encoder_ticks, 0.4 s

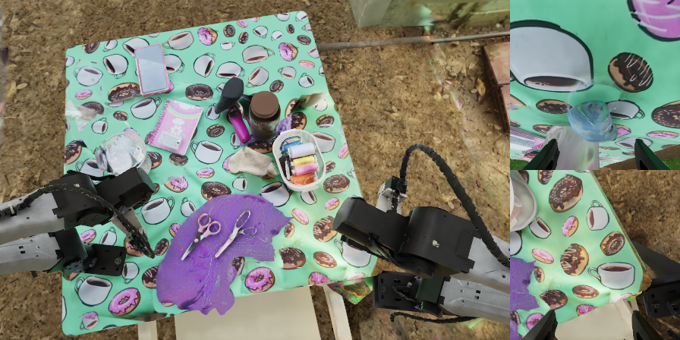R joints 69 67 59 -75 11 86, 100 -228 139, 23 3 -97, -28 -95 -9, 67. L joints -52 63 33 -55 -21 95, 146 309 45, 33 15 -93, -54 84 -5, 67. Camera -17 -24 810, 33 4 -94, 10 -99 -1
2837,2815,2715,1197,2178,3024,67,1456,2760,2419,1423,1812,3133,67

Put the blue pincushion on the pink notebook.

2837,2815,2715,1197,2178,3024,67,1497,2785,2381,1514,1825,3181,68
